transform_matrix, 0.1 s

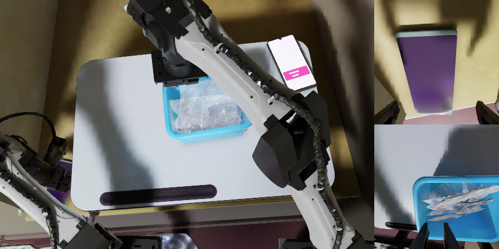R 335 74 173, 10 9 -99, 15 -99 -7, 21. L 220 495 -230, -1 -1 -100, -26 -96 1, 93. Camera -37 -19 862, 37 10 -92, 3 -99 -10
right matrix: 0.983 0.153 0.099 0.335 0.144 -0.986 0.085 0.074 0.110 -0.069 -0.991 0.173; gripper: 0.021
left matrix: 0.965 -0.263 -0.007 0.220 -0.263 -0.965 -0.006 0.495 -0.005 0.008 -1.000 -0.230; gripper: 0.093

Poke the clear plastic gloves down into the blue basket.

right matrix: 0.984 0.152 0.090 0.334 0.145 -0.986 0.079 0.073 0.101 -0.065 -0.993 0.169; gripper: 0.020
left matrix: 0.965 -0.262 -0.007 0.220 -0.263 -0.965 -0.007 0.494 -0.005 0.009 -1.000 -0.230
